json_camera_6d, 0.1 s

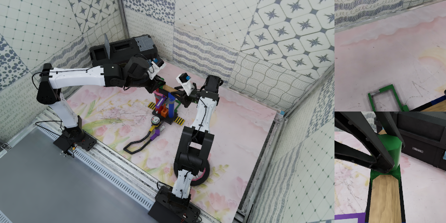R 37 -93 915, -79 -26 55, 55 -70 46, 24. L -28 -142 917, 69 -9 72, 56 69 -45, 25. Camera 964, 0 -55 -84
{"right": {"position": [0.037, -0.093, 0.915], "rotation": [-0.266, -0.665, -0.698, 0.548, -0.700, 0.458], "gripper": 0.024}, "left": {"position": [-0.028, -0.142, 0.917], "rotation": [0.455, -0.715, -0.531, 0.559, 0.694, -0.455], "gripper": 0.025}}

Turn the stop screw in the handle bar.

{"right": {"position": [0.037, -0.093, 0.915], "rotation": [-0.266, -0.664, -0.698, 0.547, -0.701, 0.458], "gripper": 0.000}, "left": {"position": [-0.029, -0.135, 0.919], "rotation": [0.523, -0.627, -0.578, 0.381, 0.778, -0.499], "gripper": 0.000}}
